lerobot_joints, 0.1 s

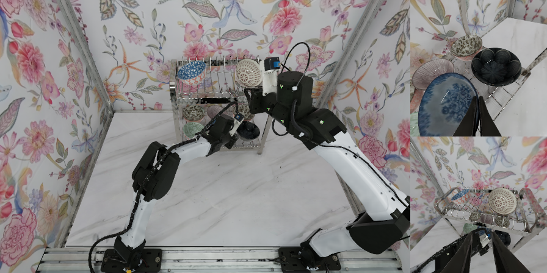R joints 35 82 100 -34 13 11, 372 -90 450, 90 35 -27, 33 -94 -11, 32. L joints -39 124 93 -4 -6 11, 480 -67 128, 70 -44 -57, -64 -74 -21, 7. Camera -168 60 870, 65 -1 -76, -1 -100 0
{"right_j1.pos": 35.2, "right_j2.pos": 81.7, "right_j3.pos": 100.0, "right_j4.pos": -33.8, "right_j5.pos": 13.3, "right_j6.pos": 10.6, "right_grip.pos": 35, "left_j1.pos": -39.1, "left_j2.pos": 124.5, "left_j3.pos": 93.3, "left_j4.pos": -4.0, "left_j5.pos": -5.6, "left_j6.pos": 10.7, "left_grip.pos": 7}

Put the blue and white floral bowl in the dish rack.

{"right_j1.pos": 35.2, "right_j2.pos": 81.7, "right_j3.pos": 100.0, "right_j4.pos": -33.8, "right_j5.pos": 13.3, "right_j6.pos": 10.6, "right_grip.pos": 35, "left_j1.pos": -38.9, "left_j2.pos": 125.6, "left_j3.pos": 92.7, "left_j4.pos": -4.3, "left_j5.pos": -5.9, "left_j6.pos": 10.2, "left_grip.pos": 0}
